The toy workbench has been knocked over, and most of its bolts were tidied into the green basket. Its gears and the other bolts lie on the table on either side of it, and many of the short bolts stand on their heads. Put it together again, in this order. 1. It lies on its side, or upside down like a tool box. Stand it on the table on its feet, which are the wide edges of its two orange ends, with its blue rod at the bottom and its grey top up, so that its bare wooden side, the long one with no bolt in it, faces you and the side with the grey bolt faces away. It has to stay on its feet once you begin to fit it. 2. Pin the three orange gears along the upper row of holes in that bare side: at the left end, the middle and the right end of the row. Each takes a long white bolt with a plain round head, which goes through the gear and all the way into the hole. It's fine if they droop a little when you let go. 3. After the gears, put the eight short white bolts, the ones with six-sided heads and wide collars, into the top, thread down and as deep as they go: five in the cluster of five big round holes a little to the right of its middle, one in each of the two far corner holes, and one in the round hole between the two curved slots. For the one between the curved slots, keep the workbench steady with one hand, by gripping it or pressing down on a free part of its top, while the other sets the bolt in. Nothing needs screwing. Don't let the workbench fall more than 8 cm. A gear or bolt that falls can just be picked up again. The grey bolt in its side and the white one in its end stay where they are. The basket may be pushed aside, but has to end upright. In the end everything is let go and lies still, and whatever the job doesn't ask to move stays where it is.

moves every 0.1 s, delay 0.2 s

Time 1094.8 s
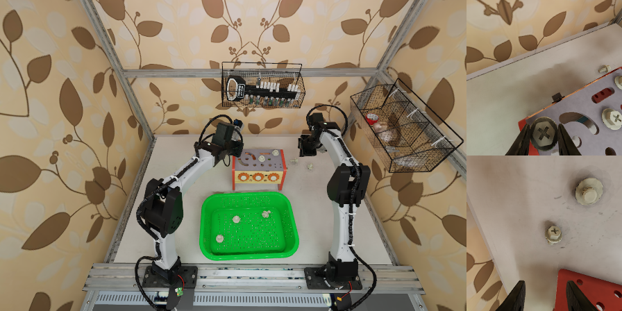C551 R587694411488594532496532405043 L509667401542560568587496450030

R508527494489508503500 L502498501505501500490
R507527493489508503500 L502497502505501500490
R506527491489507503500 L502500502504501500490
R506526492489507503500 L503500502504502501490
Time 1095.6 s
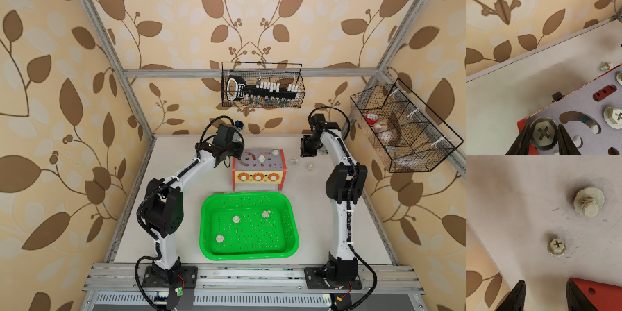C551 R591698414488595530483528406043 L510668401541561568586499449030

R501521488490502501500 L503501502503501500490
R501521487490502501500 L503500502504501500490
R501521488490501501500 L502500502504501500490
R501519490492501501500 L502500502503501500490
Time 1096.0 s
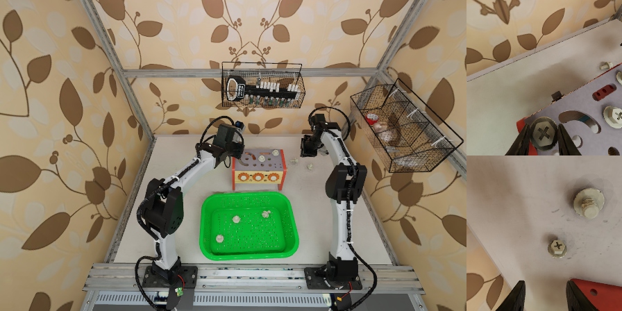C551 R591698414488595530481527406043 L510669401541561568586499449030

R501512493494501501500 L501497502
R501504496 L501495503
L500497502
hold
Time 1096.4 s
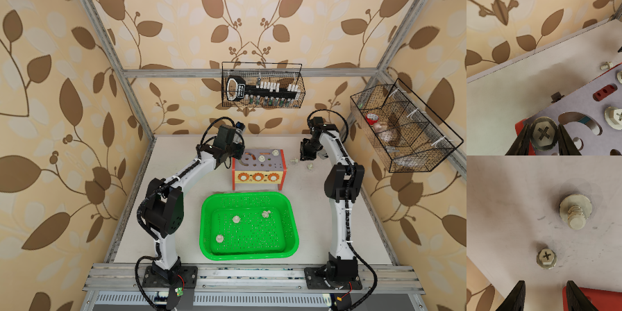C551 R592704412488597523480520404043 L510669401542559569586500448030

hold
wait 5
R498509503501499500509 L501502499
R496517505501498500509 L501505498501500499490
R494523505500498500505 L501506498
